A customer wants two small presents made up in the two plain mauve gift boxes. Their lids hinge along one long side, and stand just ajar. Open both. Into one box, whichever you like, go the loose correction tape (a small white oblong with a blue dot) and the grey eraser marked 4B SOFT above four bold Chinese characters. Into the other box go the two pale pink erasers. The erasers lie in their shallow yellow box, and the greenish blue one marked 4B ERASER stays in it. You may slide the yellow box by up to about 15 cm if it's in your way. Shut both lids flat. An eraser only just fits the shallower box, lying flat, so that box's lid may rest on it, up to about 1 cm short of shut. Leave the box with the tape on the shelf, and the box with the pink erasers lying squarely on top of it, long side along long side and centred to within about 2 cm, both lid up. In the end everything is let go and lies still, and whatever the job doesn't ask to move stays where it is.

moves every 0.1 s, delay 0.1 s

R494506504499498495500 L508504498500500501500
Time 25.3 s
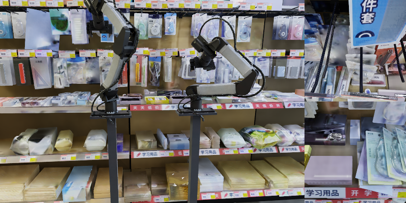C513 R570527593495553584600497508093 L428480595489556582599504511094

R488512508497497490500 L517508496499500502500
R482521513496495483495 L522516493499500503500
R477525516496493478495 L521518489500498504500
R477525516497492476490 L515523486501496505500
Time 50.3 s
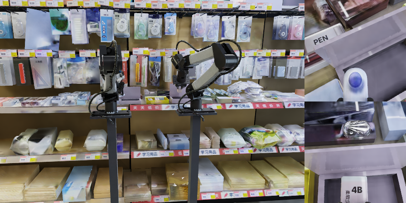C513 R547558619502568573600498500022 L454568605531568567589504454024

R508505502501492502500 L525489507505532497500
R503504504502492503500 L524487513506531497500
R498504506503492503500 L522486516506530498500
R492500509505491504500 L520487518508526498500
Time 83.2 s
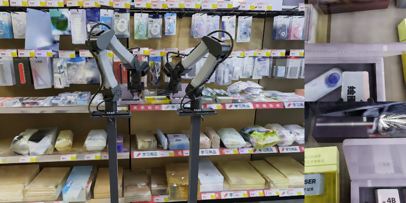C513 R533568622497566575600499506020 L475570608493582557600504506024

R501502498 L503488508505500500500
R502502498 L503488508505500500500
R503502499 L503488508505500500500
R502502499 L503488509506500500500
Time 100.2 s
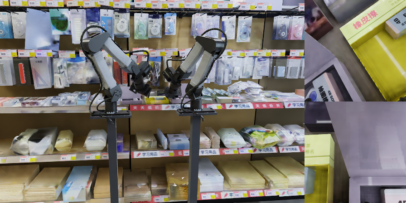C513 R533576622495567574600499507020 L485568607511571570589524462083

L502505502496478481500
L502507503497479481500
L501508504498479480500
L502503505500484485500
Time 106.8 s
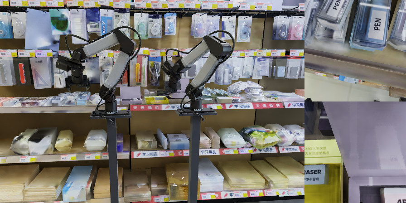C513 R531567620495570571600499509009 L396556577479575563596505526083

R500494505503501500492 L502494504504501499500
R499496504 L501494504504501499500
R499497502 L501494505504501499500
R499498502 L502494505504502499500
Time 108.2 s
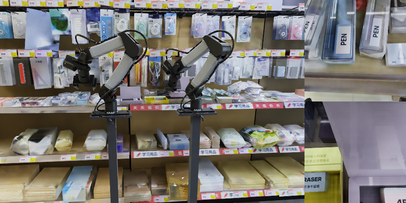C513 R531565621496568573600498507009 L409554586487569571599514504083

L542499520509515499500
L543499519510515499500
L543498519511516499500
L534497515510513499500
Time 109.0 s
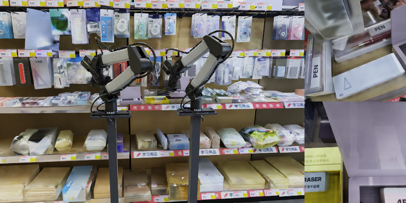C513 R531565621496568573600498507009 L433553597508557581592526472083

L531496515509513501500
L529498513508512500500
L529497513508511502500
L527496515508509503500
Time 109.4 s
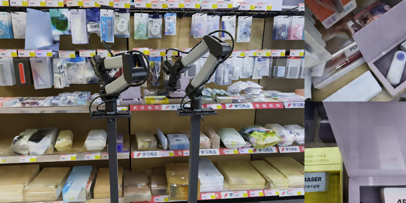C513 R531565621496568573600498507009 L442553600519552583587530461083

L525497513507509503500
L525496515508508503500
L523496517508507504500
L522496515508507504500
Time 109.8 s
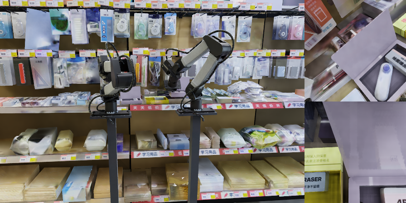C513 R531565621496568573600498507009 L454553604532548582578537449083

L523495517509508505500
L524496520510509506500
L520498516508507504500
L521498517510509505500
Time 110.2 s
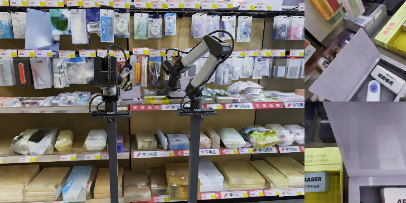C513 R531565621496568573600498507009 L465554607542546578566543439083

L521495519512509506500
L520495516511509505500
L521496516511509505500
L517494518512508505500
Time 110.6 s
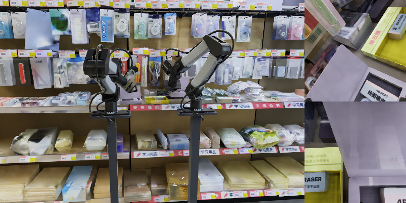C513 R531565621496568573600498507009 L471555610547544576558549435083

L519495518512509505500
L516496515510508504500
L512491515511506503500
L510490514510504502500
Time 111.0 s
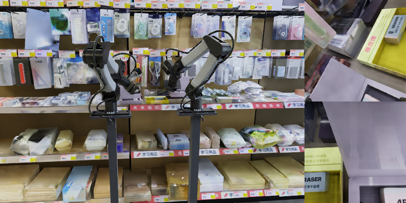C513 R531565621496568573600498507009 L476557614552545573550554432083

L509490513509503501500
L508490513508503501500
L506489513507502501500
L507489513507502501500
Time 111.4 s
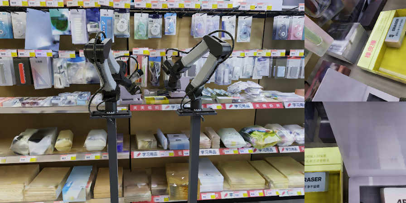C513 R531565621496568573600498507009 L478559616553544572547556432083

L507487513507502500500
L506485512507502499500
L504484510507501499500
L503484508507501499500
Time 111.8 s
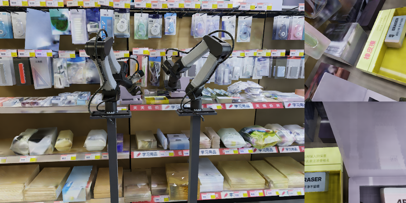C513 R531565621496568573600498507009 L479559618553544572545557431083

L503485507506501499500
L503486507506501499500
L503487507505501499500
L503487507505501499500
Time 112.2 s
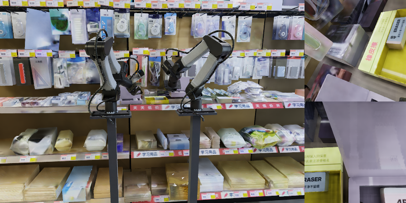C513 R531565621496568573600498507009 L479559618553543573545558432083

L503488506505501499500
L503488506505501499500
L502488506505501499500
L502488506504501499500
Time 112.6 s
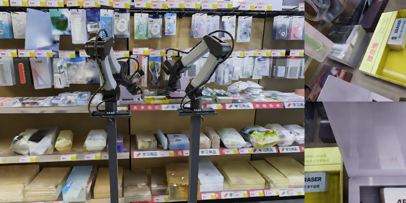C513 R531565621496568573600498507009 L479558618554543573545558432083

L502489506504501499500
L503489505504501499500
L503489505504501499500
L503489505504501499500
L502489505504501499500
L502489506504501499500
L502490505504501499500
L503491504504501499500
L503492504503501499500
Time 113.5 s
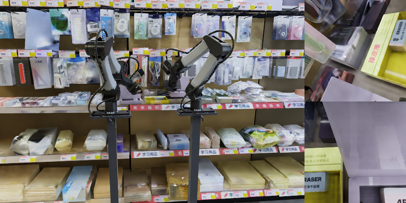C513 R531565621496568573600498507009 L479557619554542573545559433083

L502492504503501499500
L502493503
L502493503
L502493503
L502493503
L502493503
L502493503
L502493503
L502493503
L502493503
L499493510501500501500
L496494516500500502500
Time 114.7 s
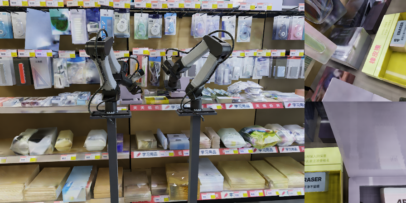C513 R531565621496568573600498507009 L479557619554542573545559433083

L494498521497499503500
L492504519495499504500
L496506511495500503500
L497509507495500503500
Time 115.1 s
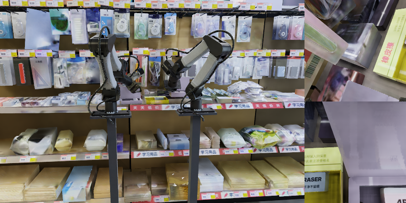C513 R531565621496568573600498507009 L477557625550546573545559432083

L498510505496500502500
L498510505496499502500
L497509506497499502500
L497503506
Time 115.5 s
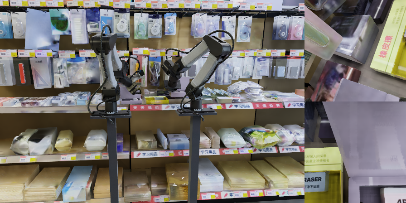C513 R531565621496568573600498507009 L477561626549551571544556430083

L497503506499499502500
L497504505499498502500
L497506505498498502500
L497505504
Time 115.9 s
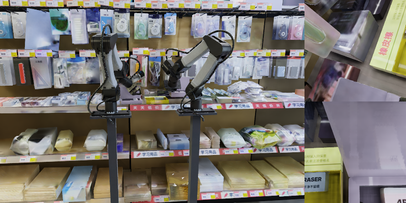C513 R531565621496568573600498507009 L477563626548553570543555429083

L498501504
L499498504
L499498504
L499499503
